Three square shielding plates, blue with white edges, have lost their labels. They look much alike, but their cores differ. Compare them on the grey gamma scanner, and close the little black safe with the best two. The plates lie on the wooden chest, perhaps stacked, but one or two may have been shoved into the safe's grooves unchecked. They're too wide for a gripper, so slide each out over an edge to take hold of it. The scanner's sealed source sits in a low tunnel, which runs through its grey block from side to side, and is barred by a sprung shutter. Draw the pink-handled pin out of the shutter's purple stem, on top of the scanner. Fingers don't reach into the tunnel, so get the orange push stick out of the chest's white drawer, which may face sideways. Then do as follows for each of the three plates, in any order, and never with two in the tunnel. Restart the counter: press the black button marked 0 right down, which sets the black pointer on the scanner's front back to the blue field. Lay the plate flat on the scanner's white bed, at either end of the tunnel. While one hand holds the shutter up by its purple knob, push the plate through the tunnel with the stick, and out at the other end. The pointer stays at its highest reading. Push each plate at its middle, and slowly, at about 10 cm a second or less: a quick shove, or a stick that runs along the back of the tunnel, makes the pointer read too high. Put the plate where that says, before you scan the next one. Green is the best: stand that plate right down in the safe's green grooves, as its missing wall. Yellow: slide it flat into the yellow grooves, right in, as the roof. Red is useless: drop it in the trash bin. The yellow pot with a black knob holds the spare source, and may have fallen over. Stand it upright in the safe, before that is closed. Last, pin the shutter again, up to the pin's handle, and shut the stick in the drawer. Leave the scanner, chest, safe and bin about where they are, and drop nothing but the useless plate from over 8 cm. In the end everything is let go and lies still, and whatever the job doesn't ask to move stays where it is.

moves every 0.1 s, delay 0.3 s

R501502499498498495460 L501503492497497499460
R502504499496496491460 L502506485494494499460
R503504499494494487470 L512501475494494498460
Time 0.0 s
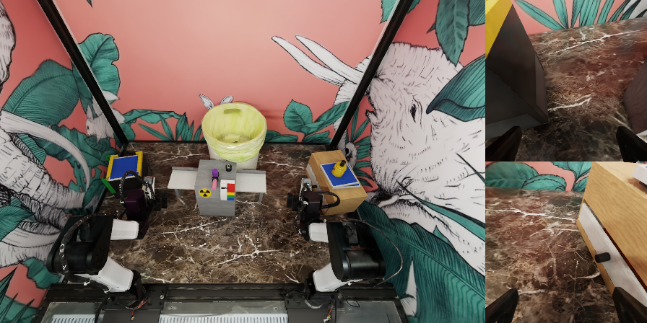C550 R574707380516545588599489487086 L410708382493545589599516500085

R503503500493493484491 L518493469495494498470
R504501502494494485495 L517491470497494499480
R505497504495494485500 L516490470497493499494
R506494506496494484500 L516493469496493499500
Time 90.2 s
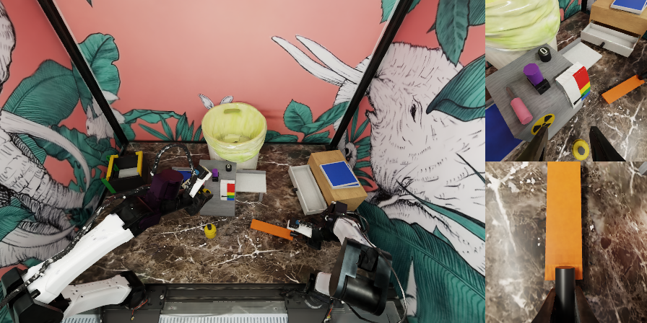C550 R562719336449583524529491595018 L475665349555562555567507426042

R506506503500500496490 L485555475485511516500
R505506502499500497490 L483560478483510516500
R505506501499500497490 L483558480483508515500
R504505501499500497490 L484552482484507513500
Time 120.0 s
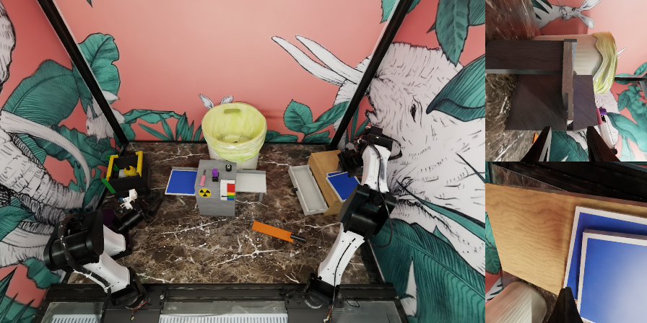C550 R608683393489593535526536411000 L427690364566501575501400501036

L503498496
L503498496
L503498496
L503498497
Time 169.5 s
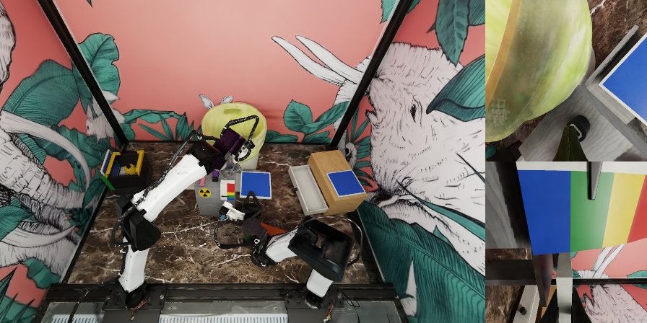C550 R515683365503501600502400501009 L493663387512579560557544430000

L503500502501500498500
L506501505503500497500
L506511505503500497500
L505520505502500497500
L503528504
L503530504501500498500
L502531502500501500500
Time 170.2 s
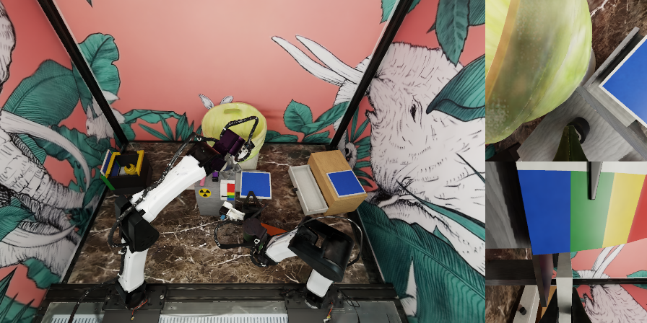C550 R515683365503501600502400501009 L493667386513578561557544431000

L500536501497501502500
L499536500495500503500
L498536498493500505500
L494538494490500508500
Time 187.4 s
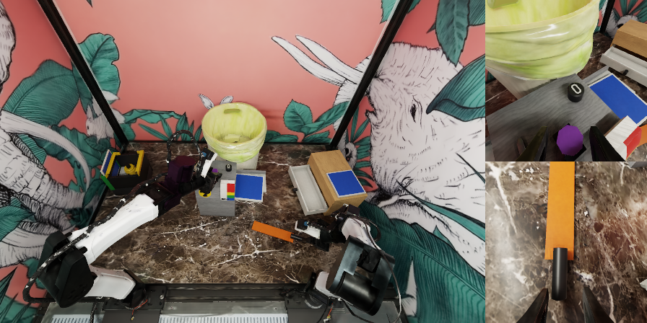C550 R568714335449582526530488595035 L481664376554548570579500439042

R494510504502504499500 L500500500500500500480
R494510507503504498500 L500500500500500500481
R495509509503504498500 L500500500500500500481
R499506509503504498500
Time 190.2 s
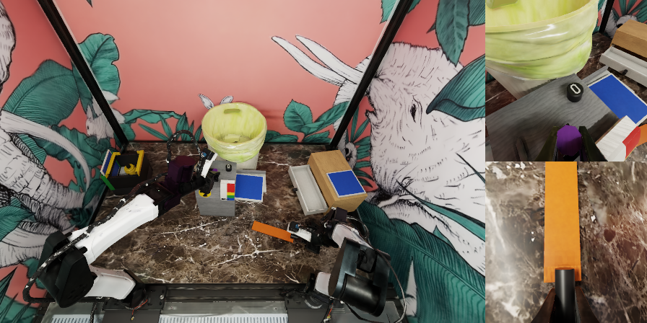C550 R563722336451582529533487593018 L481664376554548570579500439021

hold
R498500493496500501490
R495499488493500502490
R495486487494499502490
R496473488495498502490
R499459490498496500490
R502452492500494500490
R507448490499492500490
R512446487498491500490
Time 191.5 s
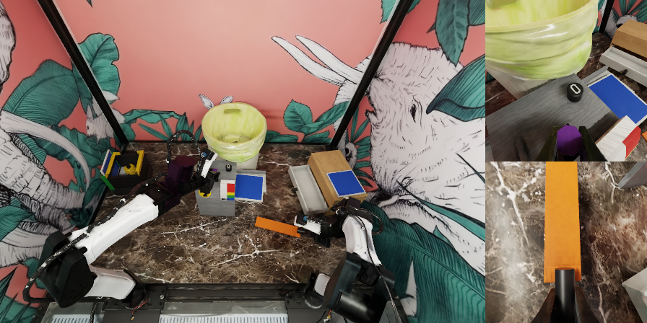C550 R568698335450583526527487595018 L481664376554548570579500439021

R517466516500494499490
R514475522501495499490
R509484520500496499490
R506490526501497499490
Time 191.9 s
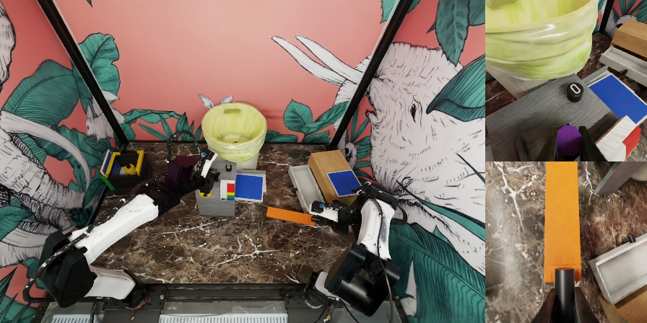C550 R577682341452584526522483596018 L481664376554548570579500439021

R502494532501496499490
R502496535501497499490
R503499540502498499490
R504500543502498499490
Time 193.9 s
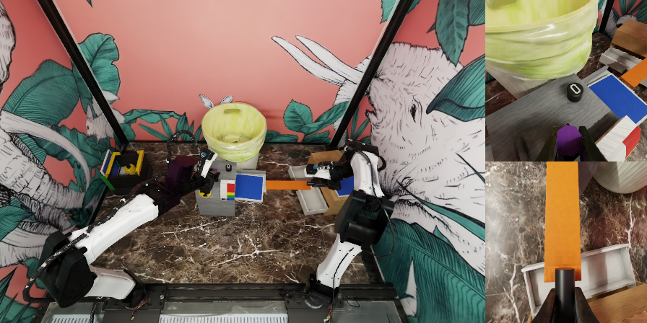C550 R577683376450586515504485599018 L481664376554548570579500439021

R499498499
R499498499
hold
hold
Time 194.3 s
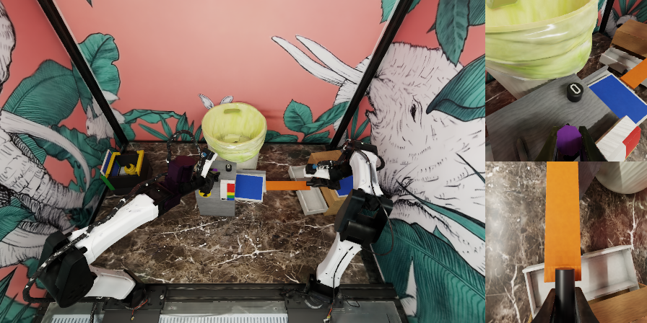C550 R577683376450586514504486599018 L481664376554548570579500439021

hold
hold
hold
R499502502499501500490 L500499500
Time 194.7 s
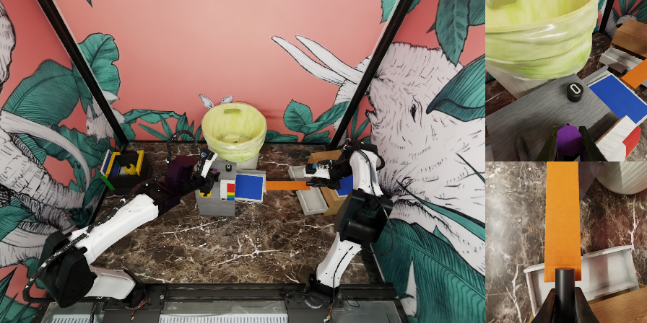C550 R576682376450586513504487599018 L481664376554548570579500439021

R498504503499502499490 L500498500
R494505503 L500492500
R490506503 L500487501
R487507503 L500480502
R485506502500502500490 L500473503
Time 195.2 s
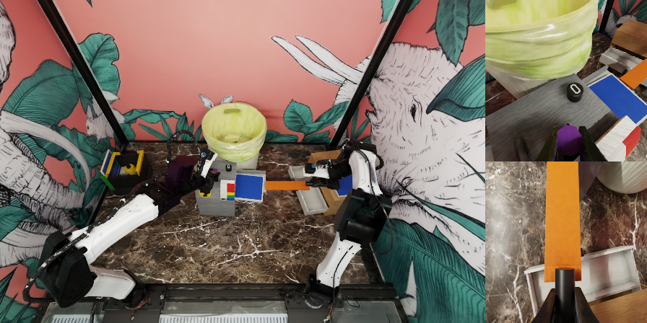C550 R575683376451586512505489599018 L481664376554548570579500439021

R481504502 L500477503
R478501502 L500484503
R476499501 L500489503
R476497501504501500490 L500488503
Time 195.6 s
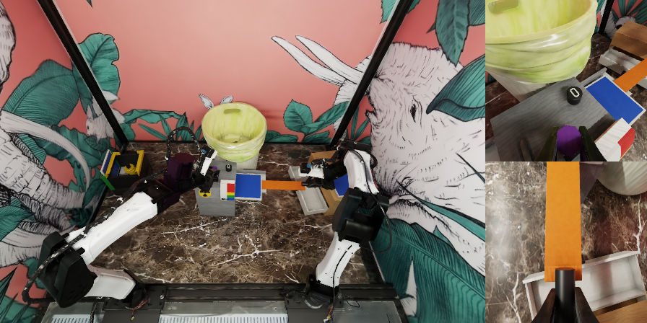C550 R571685377450586511506491599018 L481660376554549569579500439021

R477497502504501500490 L500488503
R476497502504501501490 L500488503
R474497503504501501490 L500488504
R474496502504501501490 L500488503
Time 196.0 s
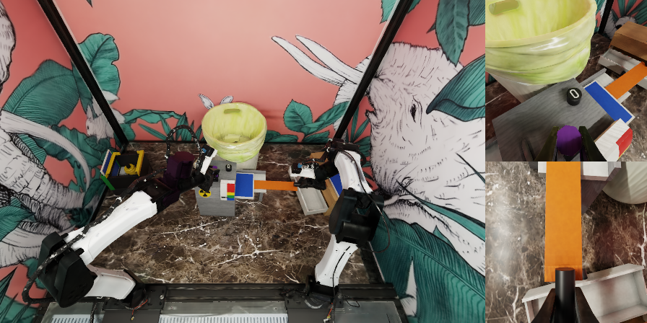C550 R563687377450586510506492599018 L481660376554549569579500438021

R474496502504501501490 L500488503
R474496503504501502490 L500488503
R475496503504501502490 L500488503
R475496503504501501490 L500488503
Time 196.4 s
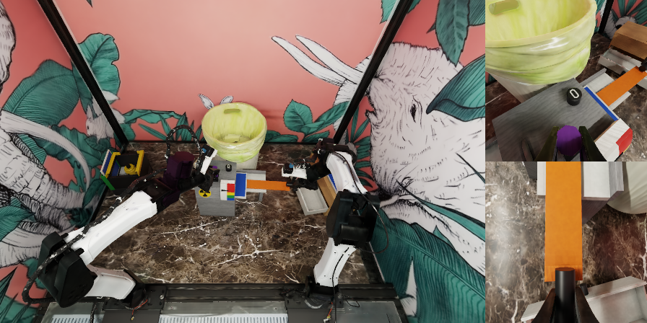C550 R554687378450586510506492600018 L481660376554549569579500438021

R475496503505501501490 L500488504
R474496503505501501490 L500488503
R475496503505501501490 L500488503
R476496504504501501490 L500488503
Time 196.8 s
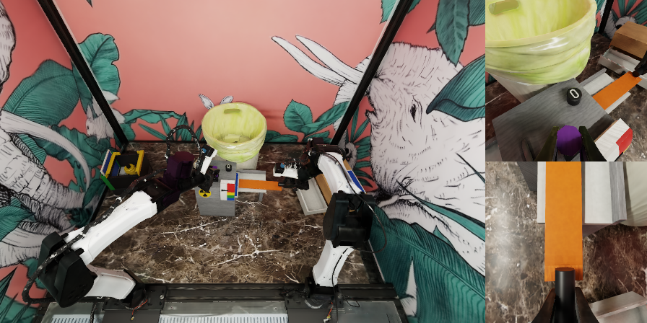C550 R546688378449585510506492600018 L481660376554549569579500438021

R473497504504501502490 L500488504
R470497504504500503490 L500488503
R469497504504500503490 L500488503
R468498504504499503490 L500488503
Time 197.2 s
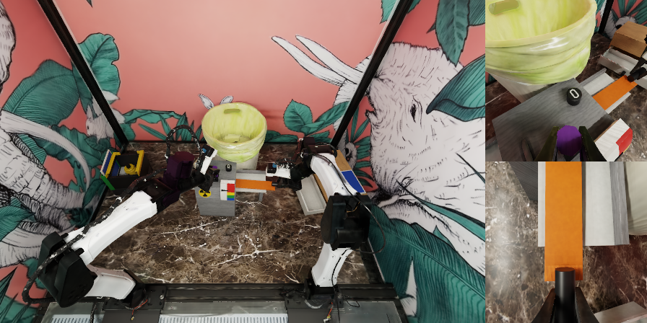C550 R541687378450586510507492599018 L481660376554549569579500438021

R468498504504499503490 L500488503
R468498505504499504490 L500488504
R468499505504499504490 L500488503
R471499506504500504490 L500488503
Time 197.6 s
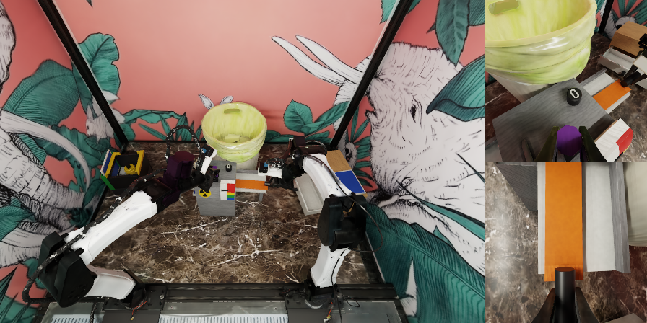C550 R533687378451586511507492599018 L481660376554549569579500438021

R471499508504500504490 L500488503
R471499508504500504490 L500488503
R469499509504500504490 L500488503
R465499509504499505490 L500488503
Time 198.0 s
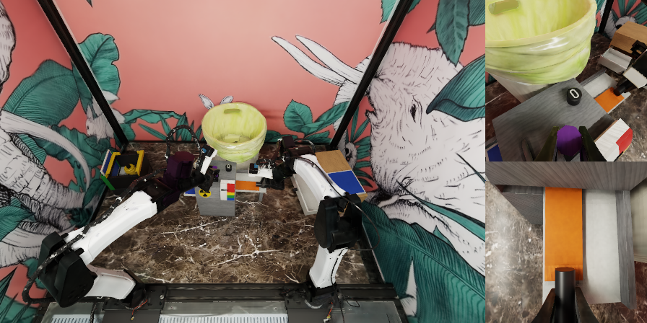C550 R524687377451586510506492599018 L481660376554549569579500438021

R466499509504497506490 L500488503
R471499508503498505490 L500488503
R479500509503500505490 L500488503
R480500508503500504490 L500488503
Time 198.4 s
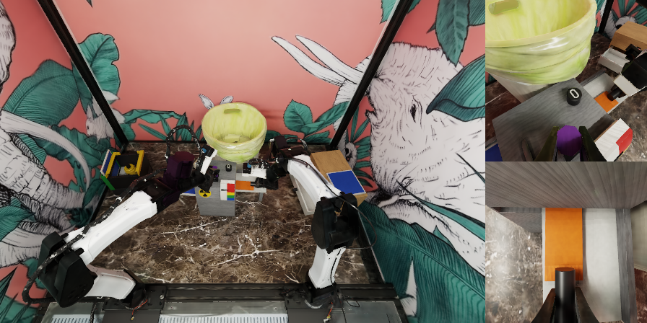C550 R517687377451586511505491599018 L481660376554549569579500438021

R483500508503500504490 L500488503
R484500508503500503490 L500488504
R486500508503500503490 L500488503
R485500508503499503490 L500488503
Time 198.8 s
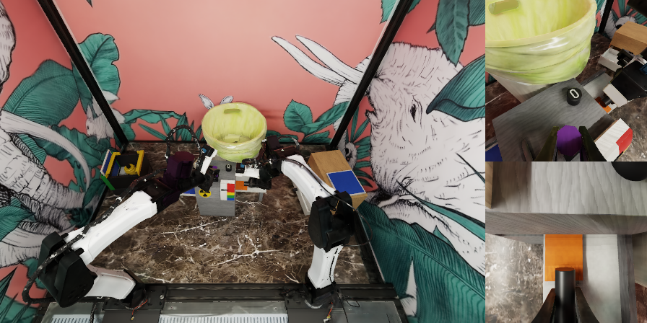C550 R513687378450586511506491599018 L481660376554549569579500438021

R484500508503499503490 L500488504
R484500508504499503490 L500488503
R486500507504499503490 L500488503
R489500507504499503490 L500488503
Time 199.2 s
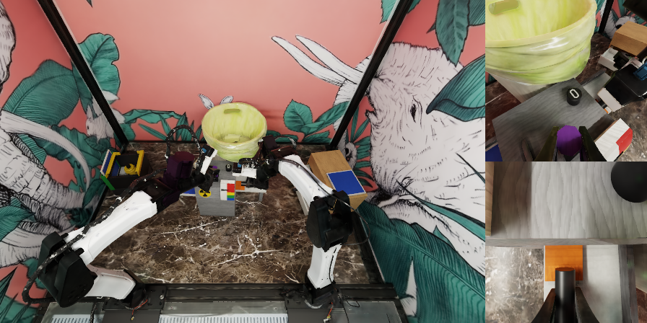C550 R511687378450586510506492599018 L481660376554549569579500438021

R491500508504499503490 L500488503
R492500508503499503490 L500488503
R492500508503499503490 L500488503
R492500508503499503490 L500488503
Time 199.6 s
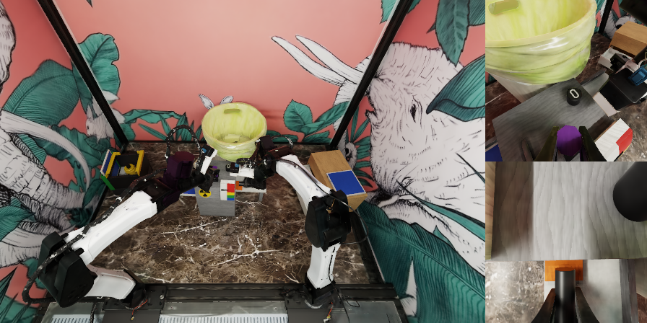C550 R509687378450586510506491599018 L481660376554549569579500438021

R493500507503499503490 L500488503
R494500507503499503490 L500488504
R494500507503499503490 L500488503
R500501504503497503490 L500488503
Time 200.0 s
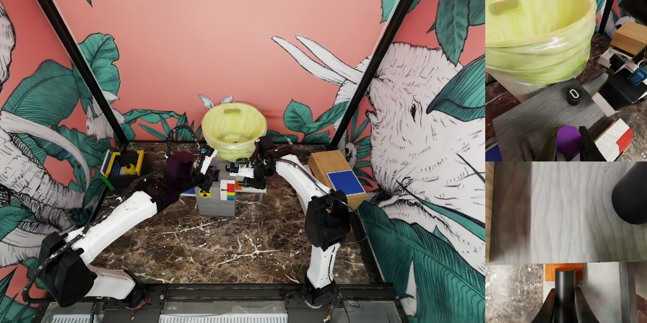C550 R509687378449586511506491599018 L481660376554549569579500438021

R506500502503495502490 L500488504
R521501500503495502490 L500488504
R535501498502495502490 L500488503
R537501496501496501490 L500488504
R549501494501498497490 L500488503
R559502492500500494490 L500488504
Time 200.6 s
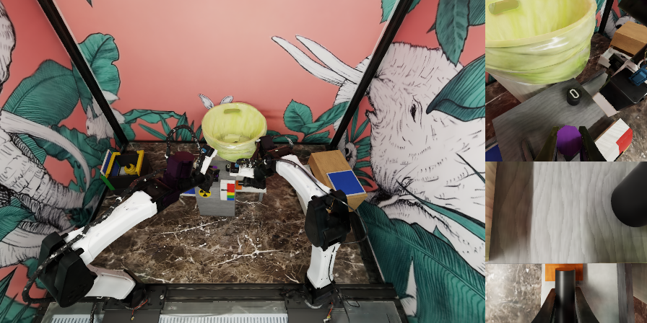C550 R509687379445583510502490599018 L481660376554549569579500438021

R560502490500501493490 L500488504
R562502488499501492490 L500488503
R559503483498499492490 L500488504
R553503481497498492490 L500488504
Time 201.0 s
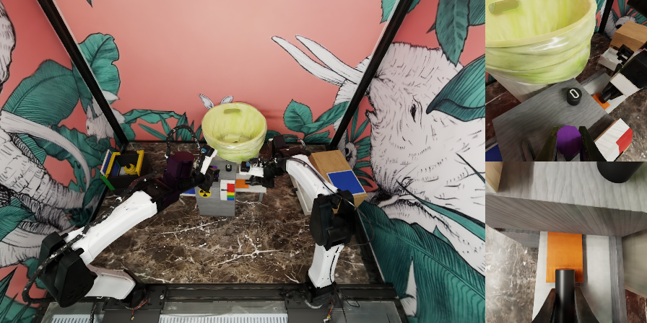C550 R520686381441580512502487599018 L481660376554549569579500438021

R554503477495498493490 L500488504
R556503474494498493490 L500488504
R556503473493499492490 L500487504
R558496477495500492490 L501486505503499498490
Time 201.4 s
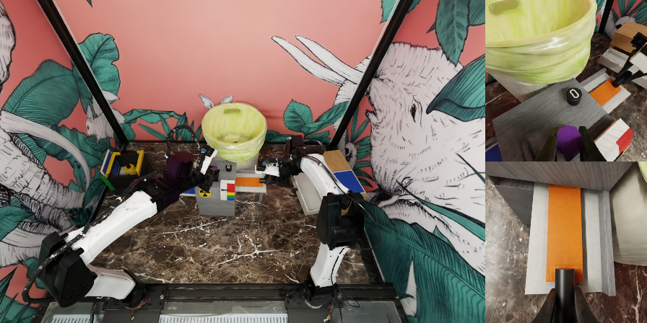C550 R533686381441580512502486599018 L481660376554549569579500438021

R557491480496500491490 L502485505504499497490
R554487483497499491490 L502484506506499496490
R549484477499499492490 L502495504505499496490
R541484468499499495490 L502505503504499497490
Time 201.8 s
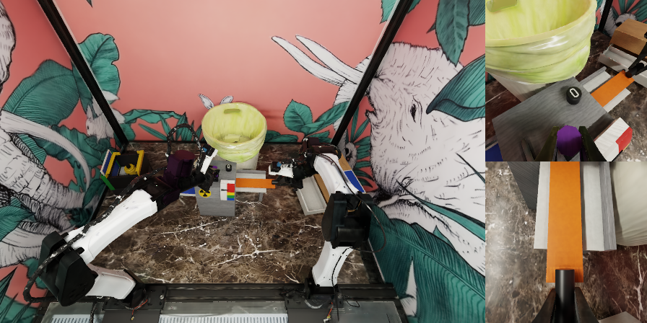C550 R547685380442581513504487599018 L481660376553550568579500438021

R528491452498500498490 L501509502504499497490
R517493442499501499490 L501511501503499497490
R508494442 L501508500503499498490
R506502450501503498490 L501504500503499498523
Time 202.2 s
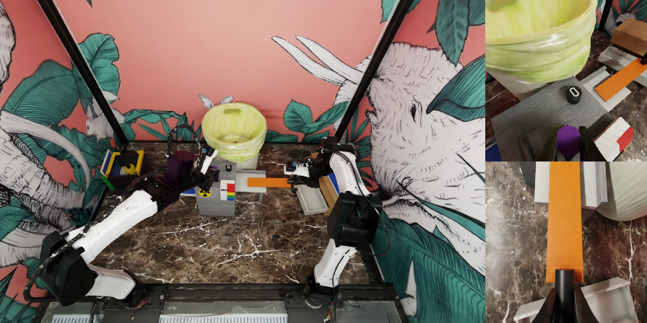C550 R561684375446583516506486599018 L481663376553550568579500438021

R507512456502506498490 L501502500503499498523
R508515461501507498490 L501501500503499498519
R508519467501508497490 L500506498502500501500
R507523471501509497490 L499513496500501503500
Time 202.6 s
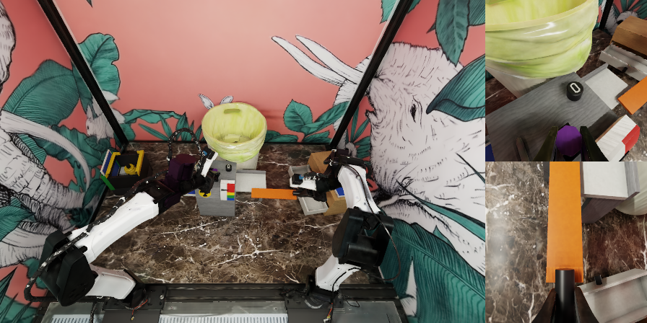C550 R562686362446583517508485599018 L481663376554549569579498439042

R506529468500511497490 L498517494498502505500
R506519477500509497490 L498517494498502505500
R506518479500509497490 L493505488500501502500
R506521478500509497490 L488492482502500498500
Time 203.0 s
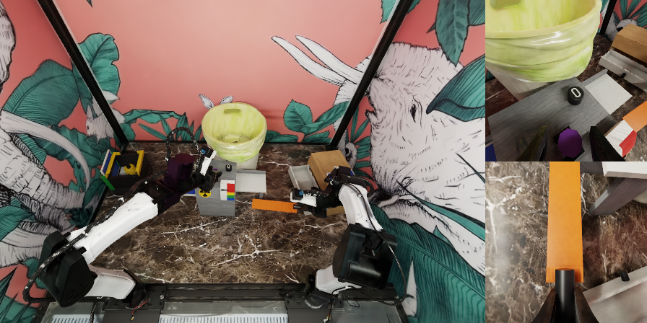C550 R562695352448583521515485598018 L481662376554548569580497440042

R505530468498510497490 L484481477503499496500
R505520475498508497490 L488487482502500497500
R505521480499507497490 L486501486499497495500
R505526482499507498490 L484515488496495492500
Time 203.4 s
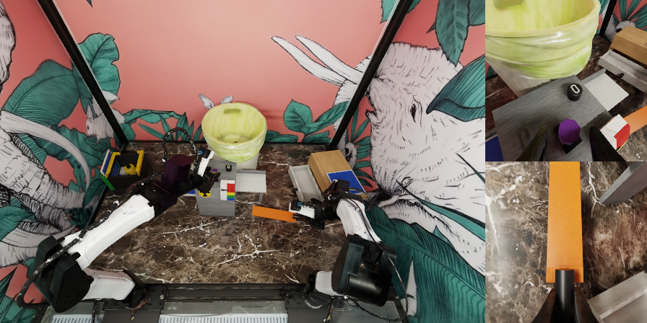C550 R562704346450583524522485596018 L478657372555545571581494441042

R504525481498506498490 L486521490495495493500
R504525485497504498490 L485513490498494489500
R505523493499503498490 L485506491500492484500
R504524492498503499490 L481507490500490481500
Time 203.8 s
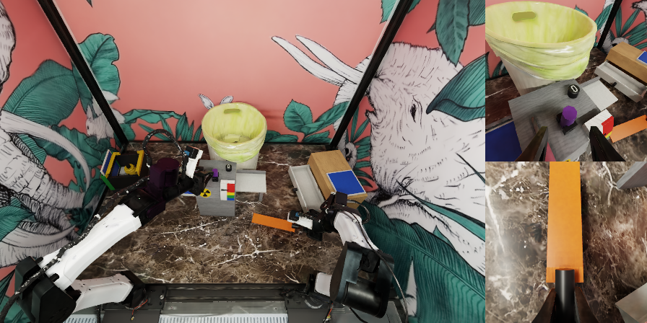C550 R562713340452584525527487595018 L473655368554541573583486447042

R503525489497502499490 L481506491499489479500
R503514491498502499490 L482505494500489478500
R505509491497502498490 L482507496500488477500
R506507490496502496490 L483511497500487477500
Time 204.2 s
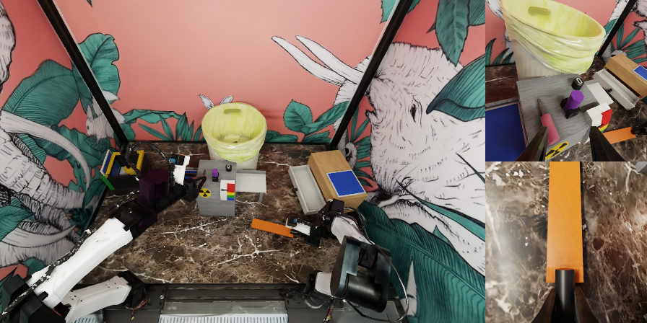C550 R562719340451583526528487595017 L467656363554533577584469455042

R506506489496502496490 L483512498501487477500
R506506489496502496490 L484513500501487477500
R507506489496502496490 L485514500502487476500
R506505489496502496490 L486516501502487476500
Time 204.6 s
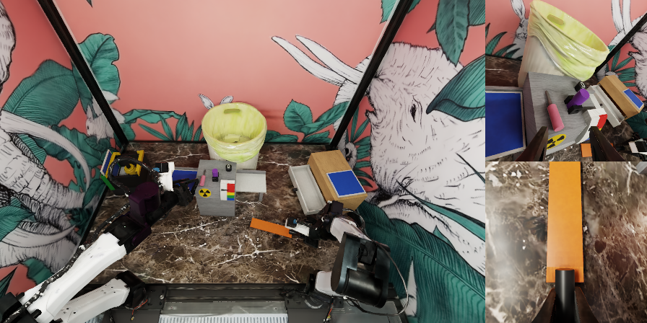C550 R561720340450582527528486595018 L462658361550523583578447467042

R506504491496501496490 L486517501502487476500
R505504492497500496490 L486517500502487476500
R505504493497500496490 L487515499502487475500
R504504494497500496490 L487517498502487476500
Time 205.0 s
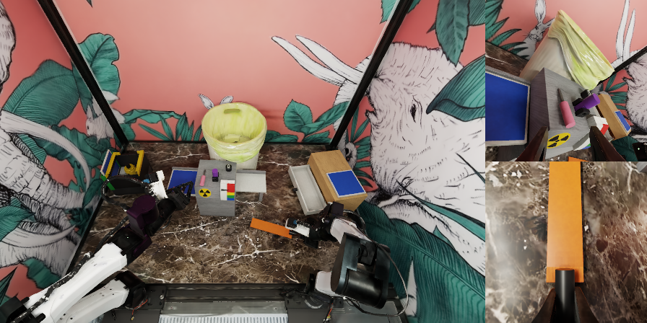C550 R561720339450582527530487594018 L456664361541513590565427480042

R504504495497500496490 L486520498501487476500
R504505495497500497490 L486523497501487477500
R503505496497500497490 L486524496501487478500
R502504497498499498490 L486523496500487478500
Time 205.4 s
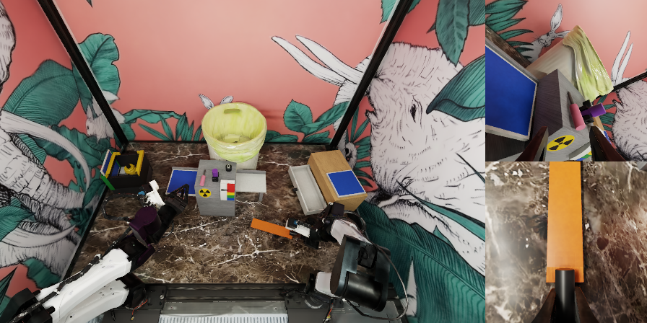C550 R562720339451583527530487594018 L453670360532505594547412489042

R501502498 L484522495500487479500
L483521495500487478500
L483523494500487479500
L486516494501491485500
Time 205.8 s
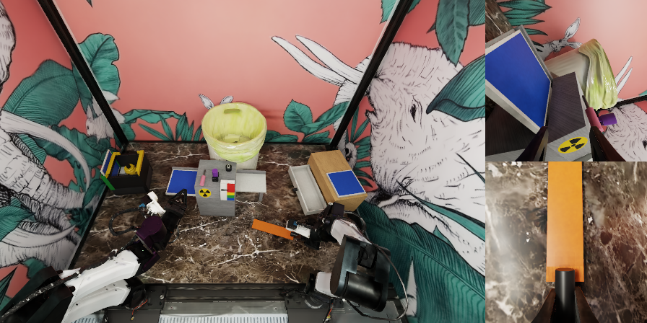C550 R563721338453585526530488595018 L451677360523503597530405496042

L487513493501492487500
L489509492502493489500
L491516492500494492500
L491518492498495495500
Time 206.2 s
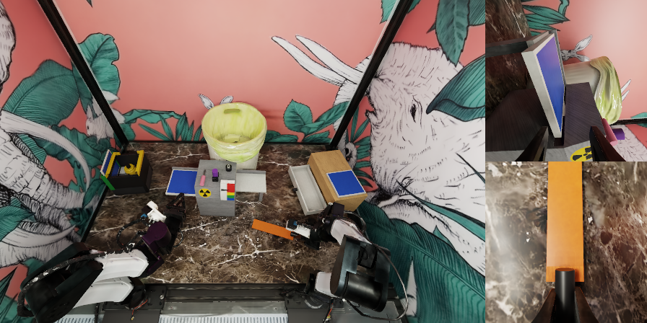C550 R563721338453585526530488595018 L449683360513501599509400500042

L491512492499496497500
L492509495
L494512498
L494515500498498504500
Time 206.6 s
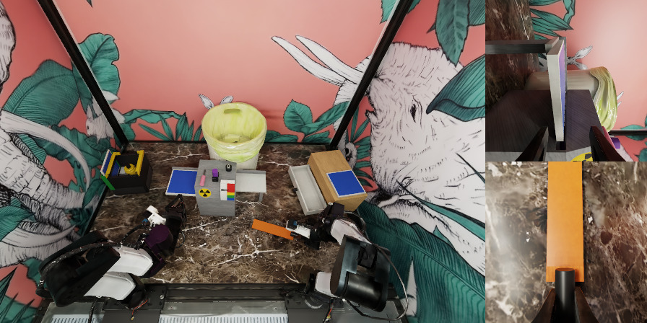C550 R563721338453585526530488595018 L448685360508501600500400501042

L495513502498498503500
L495509501499499503500
L496506499499500503500
L497506497499500504500
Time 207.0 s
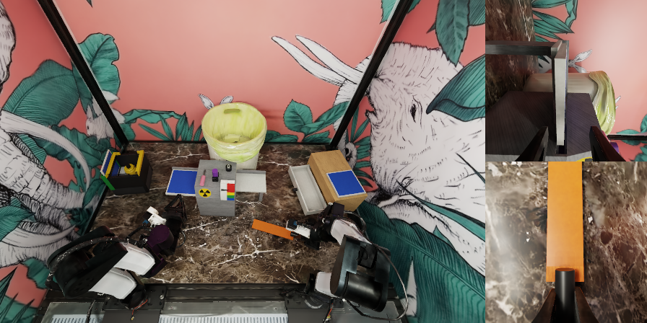C550 R563721338453585526530488595018 L447687361507502600498400502042

L498507496499500505500
L498507496499500506500
L498507496499501506500
L498507496498501506500
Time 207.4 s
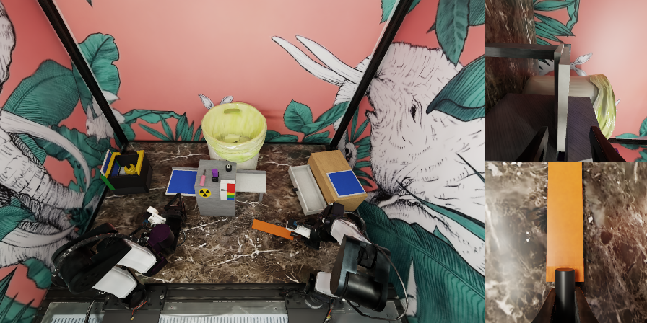C550 R563721338453585526530488595018 L447687362505501600496400501042

L498507496498501505500
L498506497499500504500
L499504498499500503500
L500502499
